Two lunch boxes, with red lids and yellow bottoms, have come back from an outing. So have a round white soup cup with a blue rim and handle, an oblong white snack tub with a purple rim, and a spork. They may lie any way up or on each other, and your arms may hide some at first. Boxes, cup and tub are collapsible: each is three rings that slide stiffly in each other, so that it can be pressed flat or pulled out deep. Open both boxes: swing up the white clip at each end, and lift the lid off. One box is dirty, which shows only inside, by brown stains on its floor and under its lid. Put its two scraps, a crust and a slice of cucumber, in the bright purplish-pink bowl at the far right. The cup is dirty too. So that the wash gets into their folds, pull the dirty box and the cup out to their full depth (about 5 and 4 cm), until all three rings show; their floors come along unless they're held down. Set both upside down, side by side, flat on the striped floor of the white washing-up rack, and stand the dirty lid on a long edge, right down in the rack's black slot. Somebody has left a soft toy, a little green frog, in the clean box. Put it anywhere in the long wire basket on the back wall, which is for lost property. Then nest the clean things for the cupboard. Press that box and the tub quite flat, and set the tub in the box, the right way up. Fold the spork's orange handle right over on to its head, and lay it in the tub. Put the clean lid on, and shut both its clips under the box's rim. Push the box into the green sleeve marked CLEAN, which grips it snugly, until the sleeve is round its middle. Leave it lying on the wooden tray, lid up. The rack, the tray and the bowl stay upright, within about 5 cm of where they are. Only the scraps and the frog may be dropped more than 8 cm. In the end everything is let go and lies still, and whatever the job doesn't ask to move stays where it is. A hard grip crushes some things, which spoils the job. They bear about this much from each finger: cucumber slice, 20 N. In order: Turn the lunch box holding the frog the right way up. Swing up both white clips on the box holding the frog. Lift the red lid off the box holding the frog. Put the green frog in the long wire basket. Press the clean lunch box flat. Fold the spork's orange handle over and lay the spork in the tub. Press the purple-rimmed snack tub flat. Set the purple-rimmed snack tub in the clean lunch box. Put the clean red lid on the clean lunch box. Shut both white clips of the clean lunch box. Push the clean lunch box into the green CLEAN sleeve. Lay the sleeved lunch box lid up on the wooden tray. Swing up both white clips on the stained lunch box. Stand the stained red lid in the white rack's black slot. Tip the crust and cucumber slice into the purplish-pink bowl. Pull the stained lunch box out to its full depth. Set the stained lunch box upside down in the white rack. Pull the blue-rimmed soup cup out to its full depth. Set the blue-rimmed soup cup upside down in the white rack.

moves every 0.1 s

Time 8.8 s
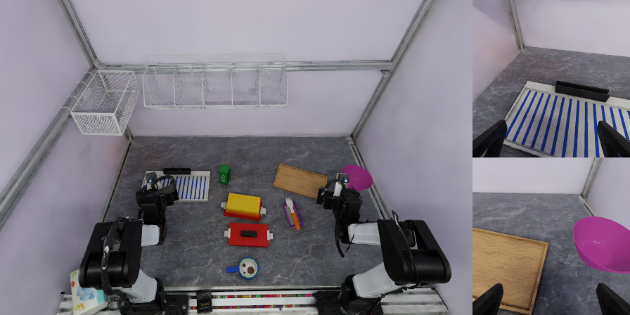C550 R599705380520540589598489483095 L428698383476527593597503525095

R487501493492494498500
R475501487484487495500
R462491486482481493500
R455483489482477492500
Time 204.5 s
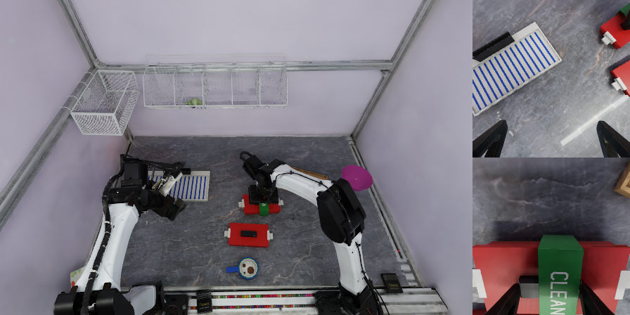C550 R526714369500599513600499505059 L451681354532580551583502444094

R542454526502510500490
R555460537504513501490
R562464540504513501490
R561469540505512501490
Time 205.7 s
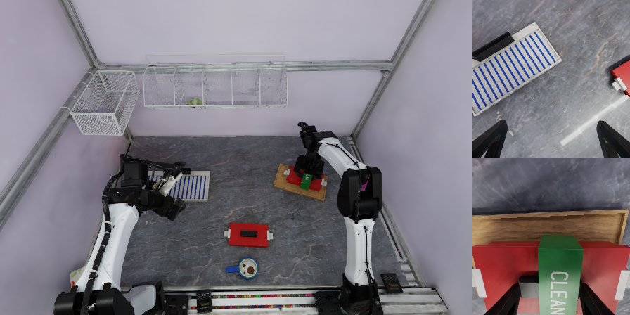C550 R574710398506599510593498464059 L451681354532580551582502444094

R494483508506497501490
R494484507506497500490
R494484507506497500490
R495485507506498500490
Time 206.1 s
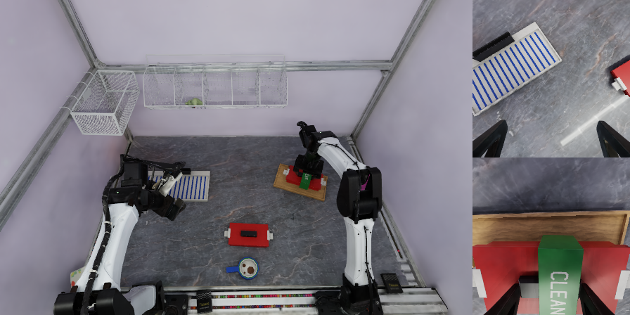C550 R573710398506599511594498465059 L451681354532580551582502444094

R497485507506499500490
R500486506505500500490
R501487505504500500490
R501488504504500500490
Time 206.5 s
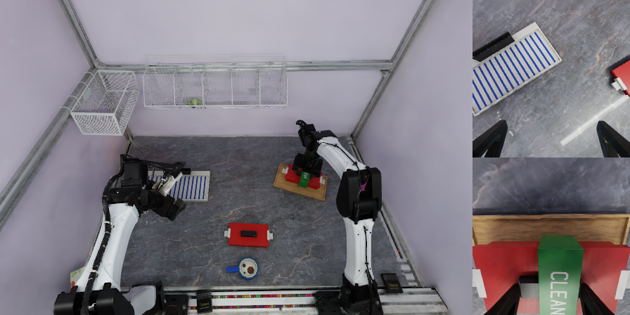C550 R572708399505599513594499466059 L451681354532580551582502444094

R502491503503500500490
R502495501
R502501500
R502504499
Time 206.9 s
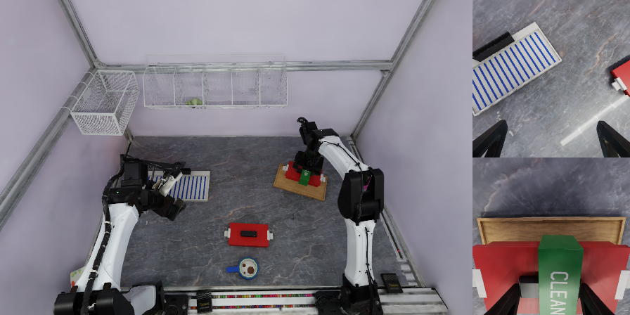C550 R572705400505599516594501466059 L451681354532580551582502444094

R502504499
R502504499
R501504499
R501504499
R501504499
R501504499
R500504499
R500504499
R500504499
R500504499
R499511500500500500490
R499516501501499499490
R499519502
R498514505503499499490
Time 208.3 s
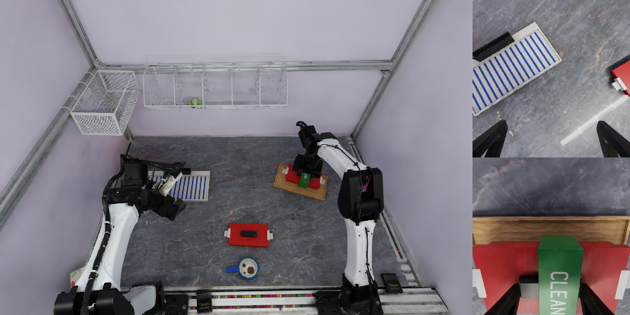C550 R573710399506599516594499467059 L451681354532580551582502444094

R497510507504499500490
R497509505503499500490
R497509501
R497508500500499500490
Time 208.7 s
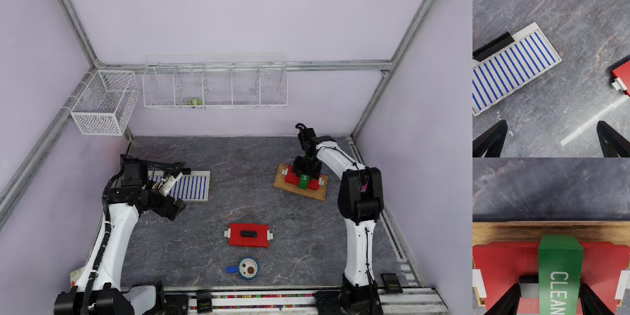C550 R573713400506598517594500467059 L451681354532580551582502444094

R498507499
R497503499
R497503498
R498502498
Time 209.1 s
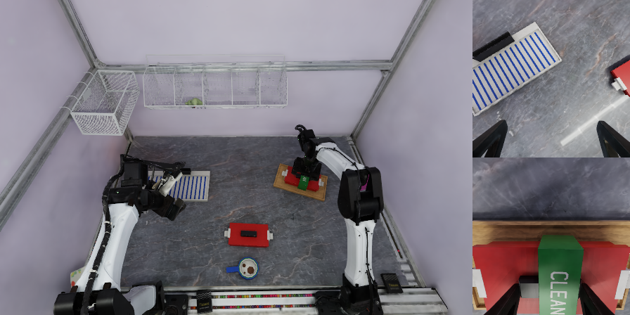C550 R573715400506598517594500467059 L451681354532580551582502444094

R497500499
R497500499499499500514
R497500499499499500514
R497500499499499500513
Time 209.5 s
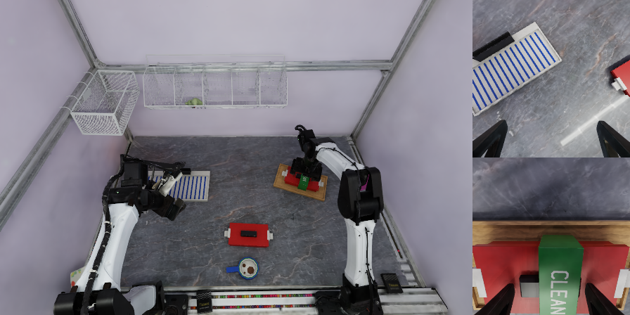C550 R573715400506598517595500467072 L451681354532580551582502444094

R498500499
hold
hold
hold
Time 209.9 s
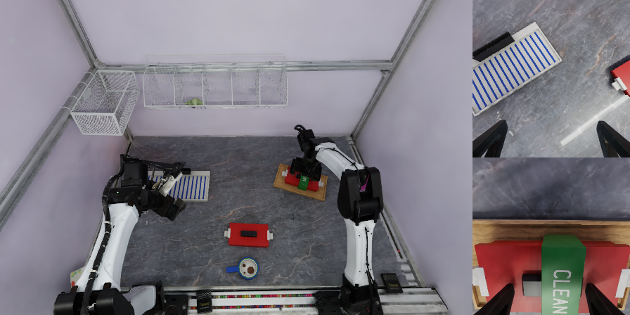C550 R572714400506598518595500468072 L451681354532580551582502444094

hold
R500501498
R500502498
R500503498
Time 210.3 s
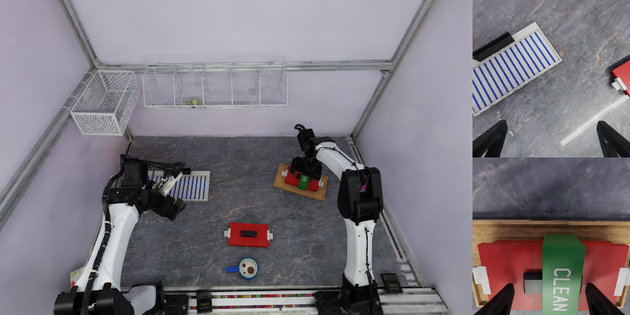C550 R572714400506598517595500468072 L451681354532580551582502444094

R500503499
R500503499
R500503499
R499503499
R500503500
R500503500
R500503500
R500503500
R500503500
R499502500
hold
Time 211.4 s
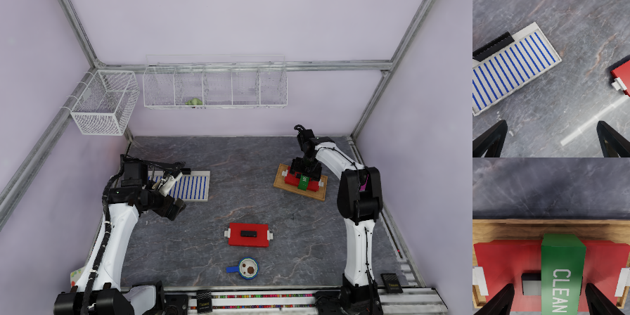C550 R572714399506598516595499468072 L451681354532580551582502444094

hold
hold
R498481495 L517514494489497489460
R497462490499500501500 L534527488478494478460
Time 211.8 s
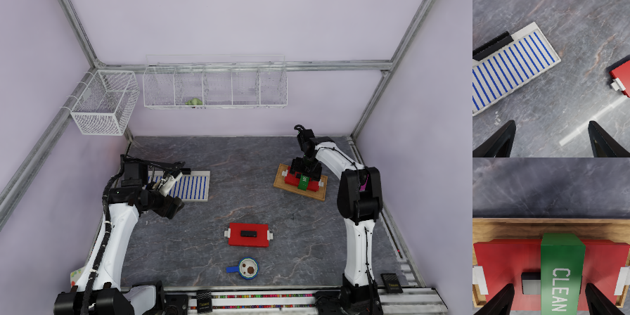C550 R572714399507599516595499468072 L453682353535580549583498445066

R488454481501497508460 L547540484469493470460
R480451474504495516460 L554544482465492466477
R473460457505492524478 L555541483466491465486
R468471447505490529500 L556536487467491465500
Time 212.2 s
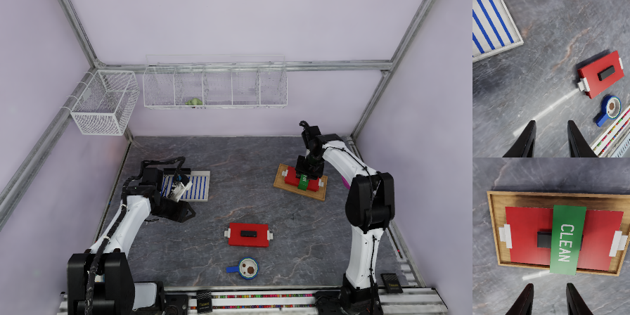C550 R567703389492598516595512472032 L467697347555580524580457459033

R465484443505488532500 L556535488468491465500
R462489445506487534500 L555535489468491465500
R460493446507486536500 L550532487471492470500
R460494446508487538500 L545528488475494476500
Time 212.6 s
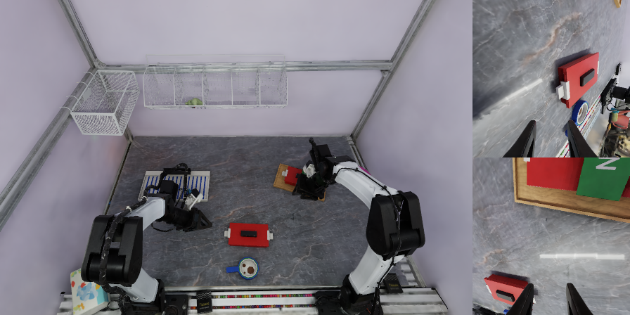C550 R558703367462592512590539482032 L481711341575566505566426485033

R461497447509487538500 L539518492484496484500
R462499448510487539500 L533512495490498489500
R463503450511488537500 L523504499495498493500
R464506452511488537500 L514501500496498495500
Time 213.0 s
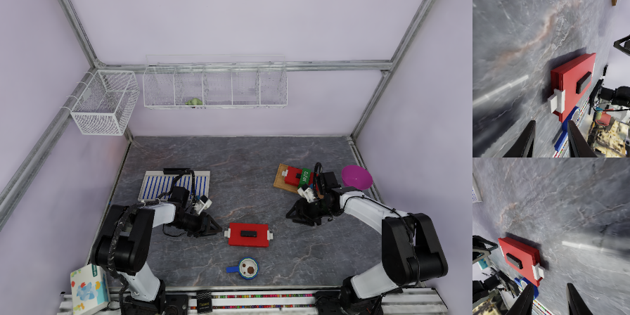C550 R549708346434575507574566490032 L489715340580560501560420492033

R468508462508491530500 L508500499496499496500
R470508471506493524500 L506500497496500497500
R470504485506495517500 L505501495495501497500
R471504493504497511500 L505501494495501498500
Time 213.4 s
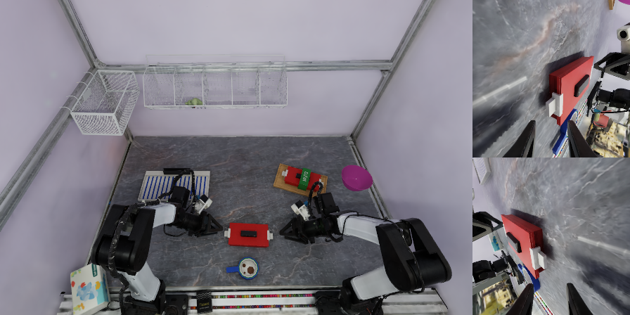C550 R542714335422562504562578495032 L490715340581559502559419493033

R480500500503498508500 L504501494496501498500
R488497502502500506500 L503499496
R495495501502500506500 L502499498
R496496499501500505500
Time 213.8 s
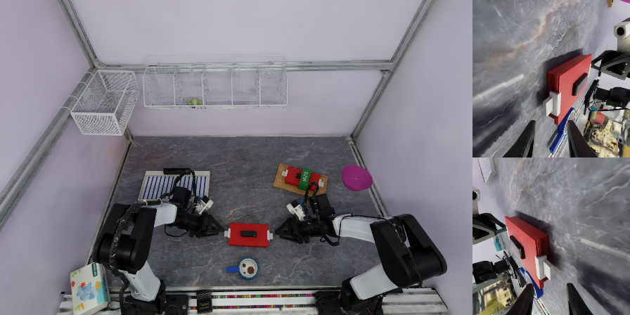C550 R539714336420560505560580496032 L491715339582557500557418495033

R497497496501499504500
R497498495500499504500
R498498495500499503500
R498497497
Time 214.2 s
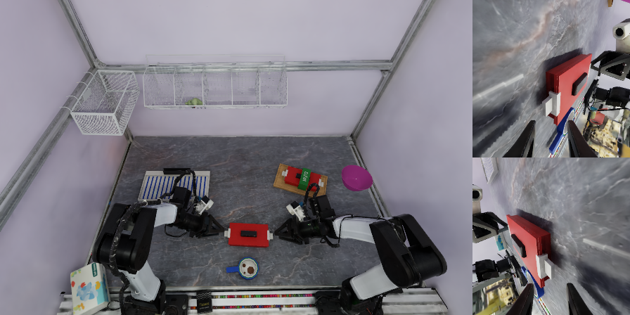C550 R538714335419558504558581496032 L491715339582557500557418495033

R499497499
R499498500
R500498500
hold
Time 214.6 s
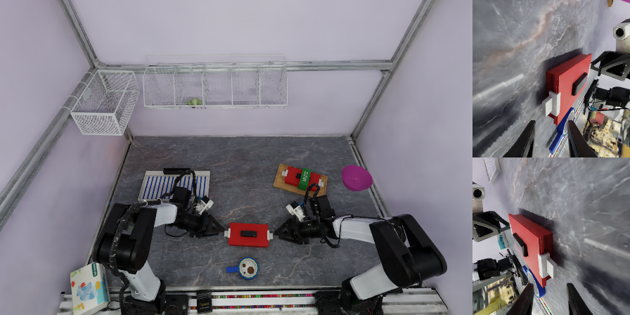C550 R538714335418557504557582497032 L491715339582557500557418495033

hold
hold
hold
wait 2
R495502502501500501500 L505503502501499500500
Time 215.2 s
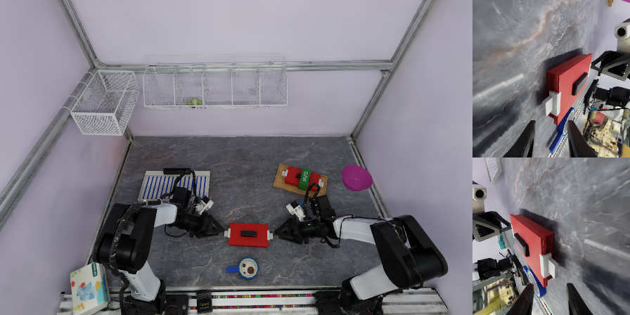C550 R538713335418557505557582497032 L491715339582557500557418495033

R490503503 L509505504
R489503504 L509505504501498500500
R490506505 L508505505
R493508505 L506505504
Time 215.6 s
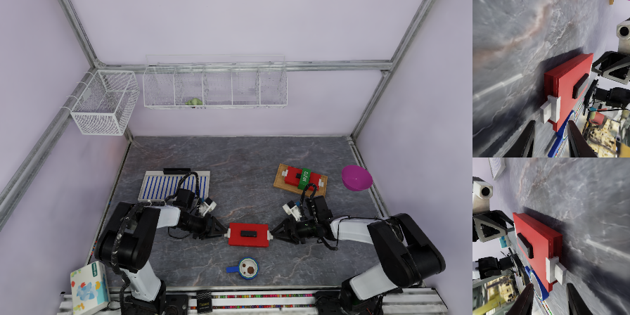C550 R534713335417555504555583499032 L494716338583556499556417496033

R494510504 L506505503501499502500
R494510503 L505505504
R495511504500502498500 L505506504
R495511505500502497500 L505507504501498502500
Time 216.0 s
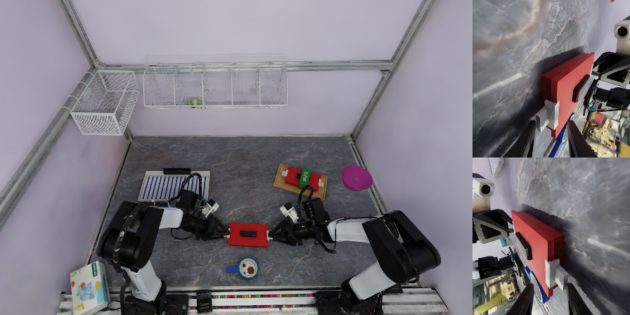C550 R532715333416554502554584499032 L497718338583556498556417496033

R497510506500502497500 L503506504
R498508507500502497500 L500504505501498502500
R500506508501503498500 L499502506501498502500
R501505508501503498500 L498502506502498502500
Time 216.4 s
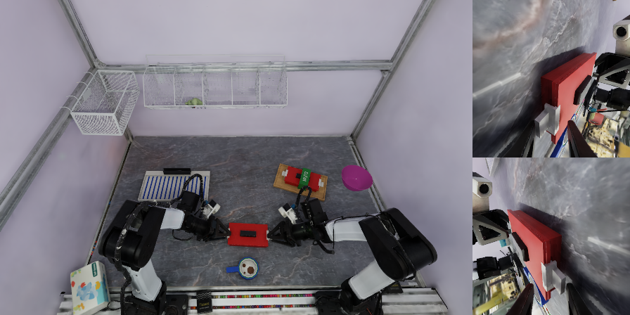C550 R531716333416555501555584498032 L497718337583556498556417496033

R501505508502503498500 L498502506502498502500
R501505507501503497500 L498502506502499502500
R501505506501502498500 L498502505
R501503504 L499501503
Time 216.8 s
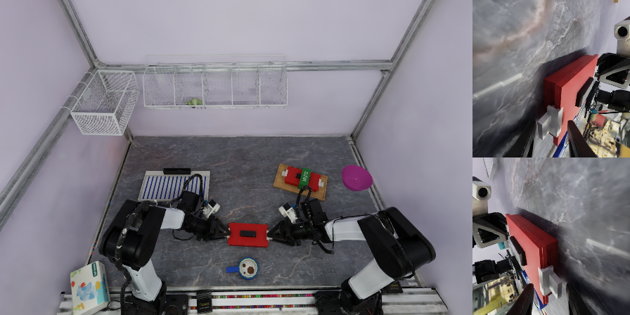C550 R531717334417556503556583497032 L497719338582557499557418496033

R500501503 L499499503
R500499503 L500498503
R500499502 L500498503
R500499502 L501498502
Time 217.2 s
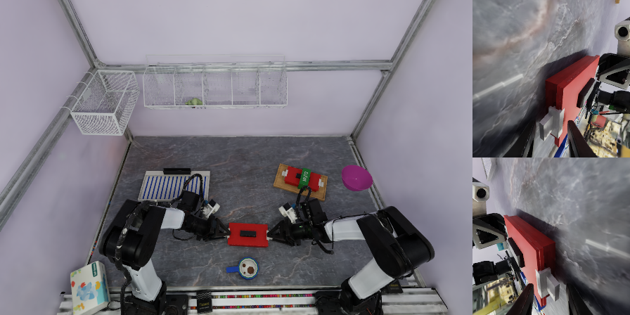C550 R532717335417556504556583497032 L497719338582558499558418496033

R500499501 L501498502
R500499501
R500498501
R500498501
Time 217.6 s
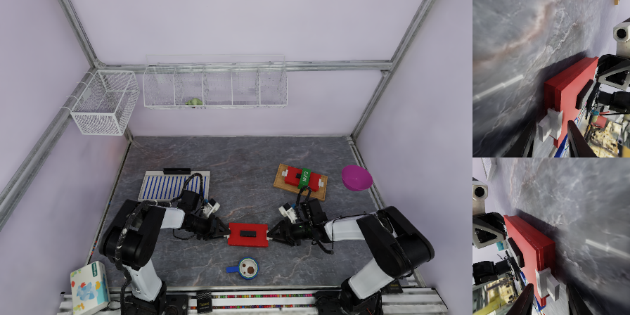C550 R531717335417556504556583498032 L497719339582558500558418496033

R500499501
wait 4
R499499499500500500467 L500499499500500500467
R499498500500500500467 L500498499500500500467
R498498500500500500481 L501498499500500500482
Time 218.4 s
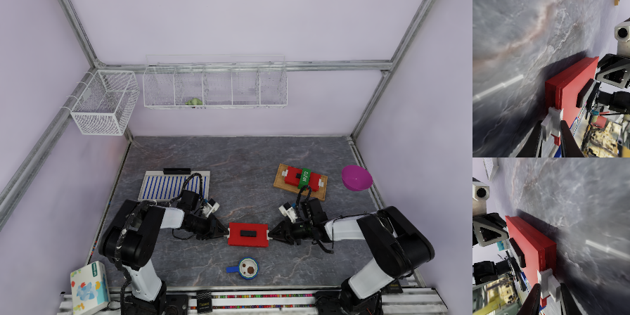C550 R532717335417556504556583498019 L497719339582558500558418496018

R499499500499500500482 L502499499500500500483
R500501498498501498482 L500500498499500501483
R502504496497501497490 L499502497498499502483
R504505495495501488490 L497503496498499511490
R507506493494501479490 L495503495497499520490
R507505493494502473490 L495503496498499526490
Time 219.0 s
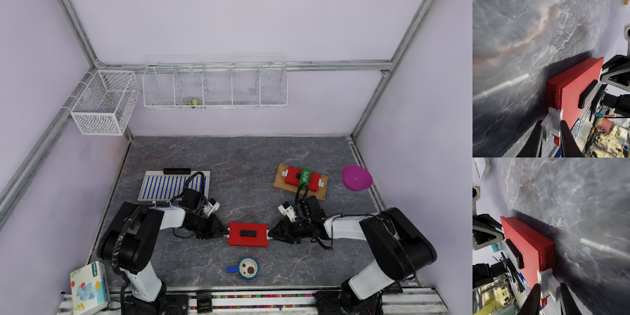C550 R532717335423563503563577497018 L496719339575566500566425496018

R508505493495502470490 L494503495498499528490
R508504493496502470490 L494503495499498527490
R509503494496502470490 L494503494499498528490
R509503493497502471490 L493503494499498528490
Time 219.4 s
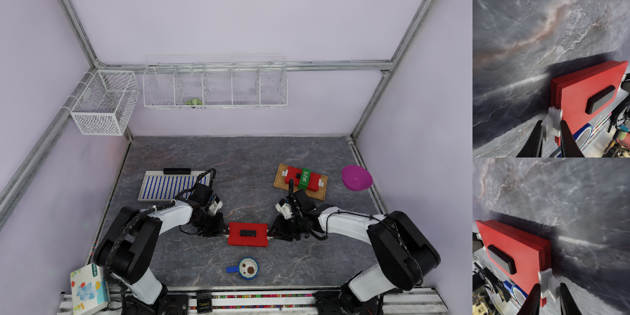C550 R531717335443582502582557497018 L496719339555583501583445495018

R509503493497503471490 L493502495499498528490
R509502494497502471490 L492502495499498528490
R509503495496502471490 L492502495498498527490
R508503496497502472490 L495502497499498526490
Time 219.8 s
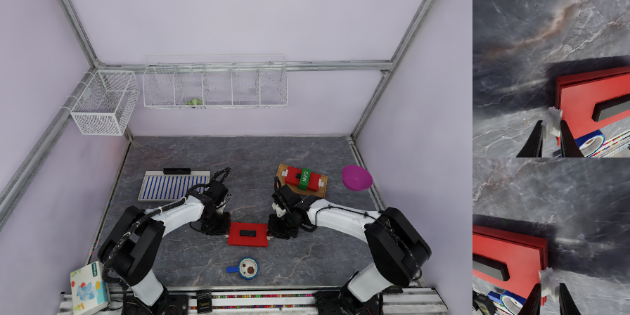C550 R531716335466594501594534497017 L495718339531595503595469494018

R506502497498502473490 L497503498499499525490
R504502498500502482490 L500502498500499517490
R502502499500502490490 L502502499500500508490
R502503499501502496490 L502503499
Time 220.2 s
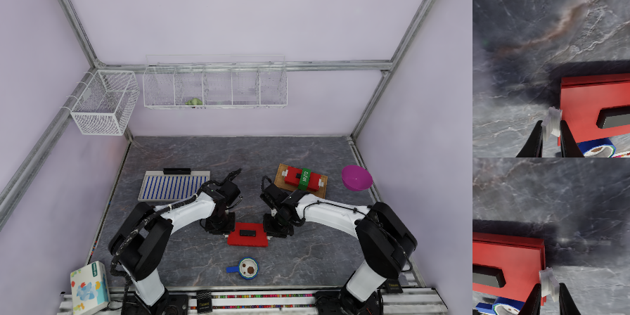C550 R531716335480598500598520497017 L494718339516599504599484494018

R502503499500501497490 L503503500
R502503499500501497490 L503503500
R502503499500501497490 L503503500
R502503499500502497490 L503503500
R502503499500501497490 L503503500
R502503499 L503503500
R502503499 L503502500
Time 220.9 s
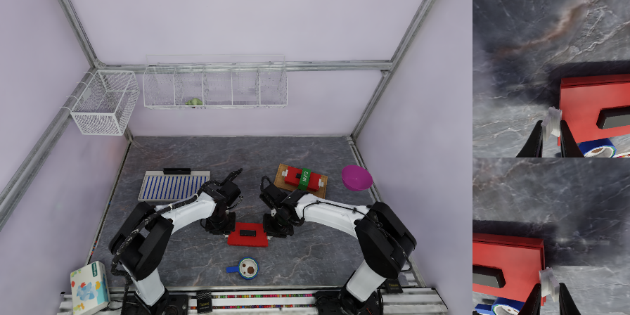C550 R531716335482598500598518496017 L495718339515599504599485493018

R501503499 L502502500
R500503499 L502501499
R500503499 L501501499
R500503499 L501501499
R500503499 L501501499
R500503499500501500514 L501501499499499500514
R500502499500501500513 L501501499499499500513
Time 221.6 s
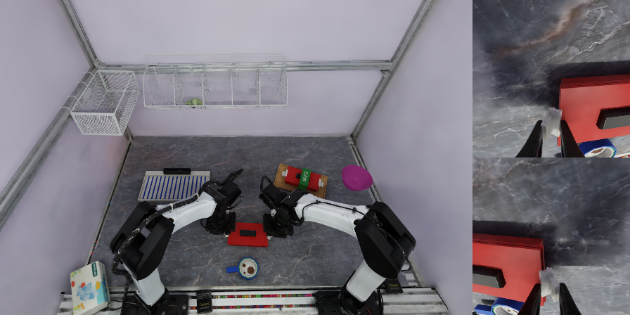C550 R531717335482598501598518496023 L495719339516599503599485493024

R500503499500500500512 L501501499499499500512
R503501498 L496499501
R504500498 L495499501
R504500498 L495499501
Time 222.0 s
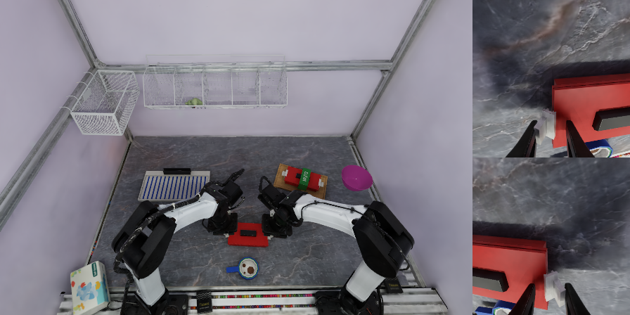C550 R530717336482598501598518496029 L497719339517599503598483493030

R506500496498500499500 L493499498500499502500
R508500494497500498500 L492500496498500503500
R512482494498499498500 L488481492497500504500
R516463495498497497500 L485462489496500505500
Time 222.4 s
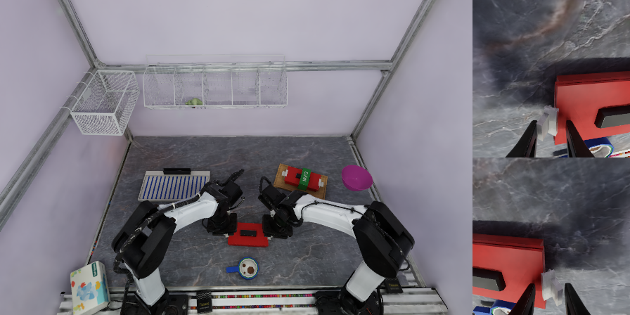C550 R532716334484599499599516496029 L496718338515599500599485494030

R530450506509488499500 L496447492494500507540
R540443521519480501500 L507441495493500509540
R553448525525474501500 L518451496491500511529
R559457523526471498500 L521469490487501515509
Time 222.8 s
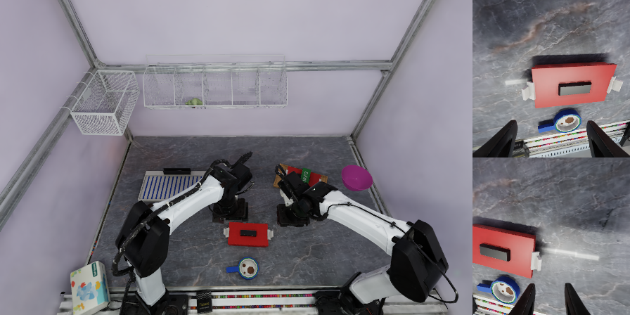C550 R543699341479596516597519512029 L504699341514599499599486493075

R560465519525468496500 L524491491486501516505
R558466519526467496500 L528500496488500515500
R556464520526468497500 L519516494491500513500
R553463520526469498500 L509528491493499511500
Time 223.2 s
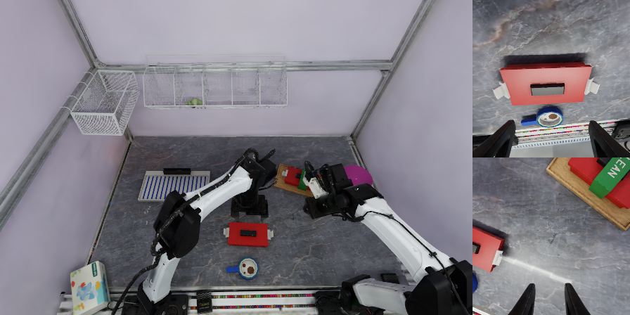C550 R566689349477591536593509536029 L516700342505599490600495492077

R543467517523472499500 L495523488495499509500
R533469515520474499500 L492513493497499506500
R513476510515478500500 L492506496499499504500
R499479507511483501500 L493504498500500504500
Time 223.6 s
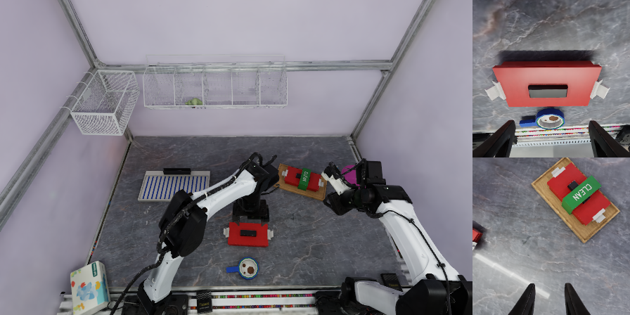C550 R580684352474585545586500551029 L516704340501599487600498493077

R491484504507488502500 L493505497499500504500
R491487503505492503500 L493504497499500504500
R493487503504495503500 L494504497499500503500
R494488503504496503500 L495503497
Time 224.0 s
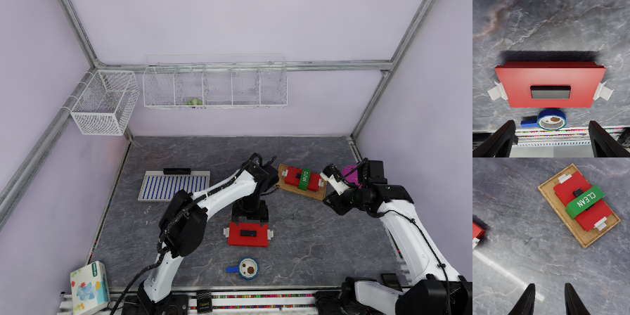C550 R579682353470584545582498557029 L515704340499599487600500493077

R495490503503497503500 L496502498
R497494501502498502500 L498500499
R498497500
hold
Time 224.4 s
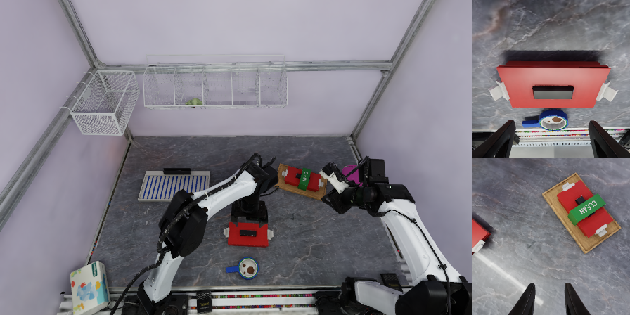C550 R577681353467582546581499559029 L515705340498599486600501493077

hold
hold
hold
L503509501501501499500
L506517502
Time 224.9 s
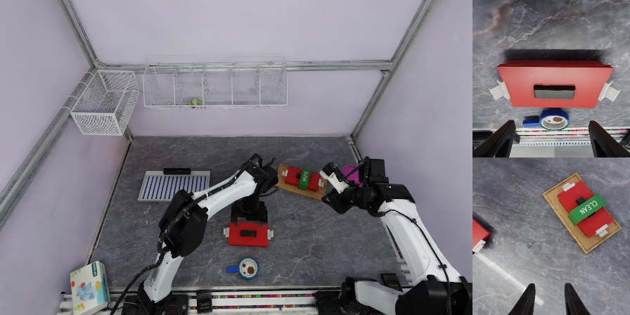C550 R577681353467582546581499559029 L514706339498599486600501493077

L507517503
L508518503
L506518502
L504518500
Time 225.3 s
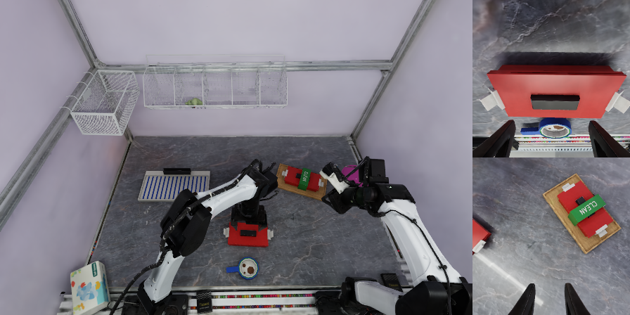C550 R577680353467582546581499559029 L514711338497599485600502492077

L505512502
L506509503502500498500
L506507503502500498500
L505509501
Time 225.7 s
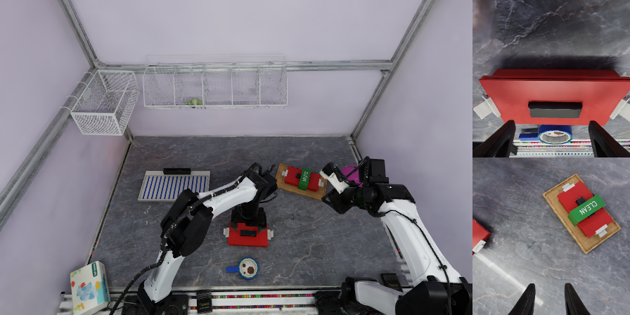C550 R577680353467582546581499559029 L514714338497599485600502492077

L503512500
L504512500
L504511501
L505507502
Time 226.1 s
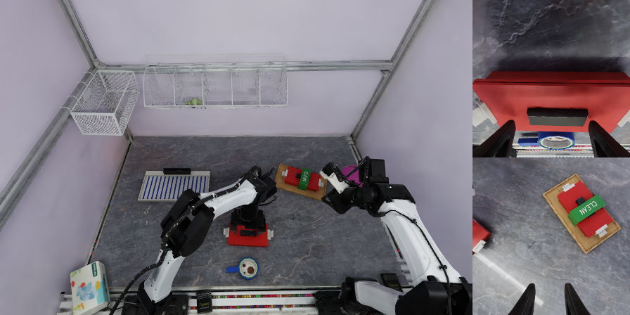C550 R577680353467582546581499559029 L514717337497599485600502492077

L505505503
L505503503
L504503503
L504503502
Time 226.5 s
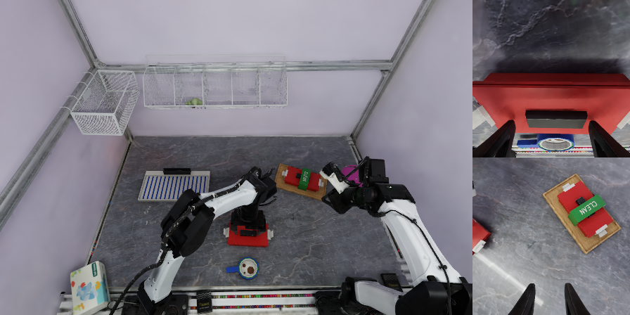C550 R577680353467582546581499559029 L514717337497599485600502492077

L504503502
L503503502
L502502501
hold
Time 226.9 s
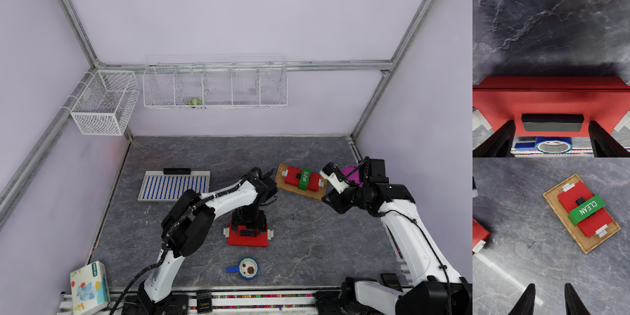C550 R577680353467582546581499559029 L515718338498599486600501492077

hold
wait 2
L499500500500500500494
L500500500500500500494
L500500500500500500488
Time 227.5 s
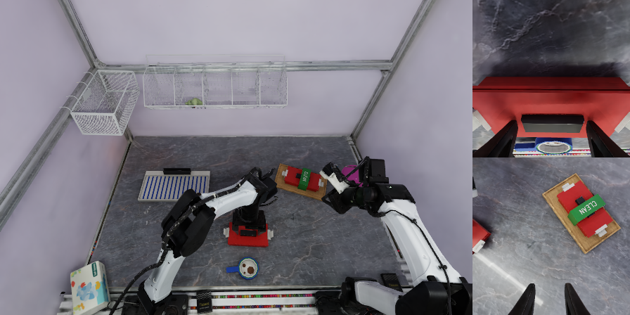C550 R577680353467582546581499559029 L515718338498599486600501492070

L500499500500500500488
L500499500500500500488
L500499500500500500488
L500499500500500500488
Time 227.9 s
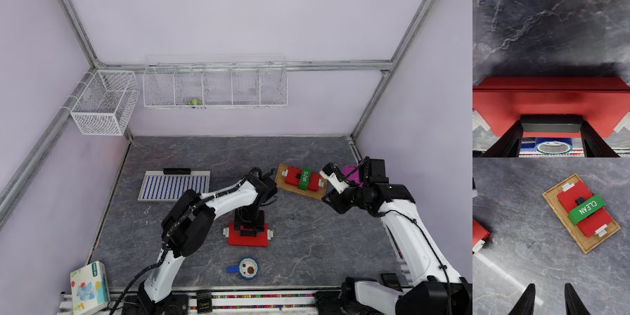C550 R577680353467582546581499559029 L515718338498599486600501492060

L500499500500500500494
L500499500500500500494
L500499500500500500494
L500499500500500500504
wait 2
L496484497498500502500
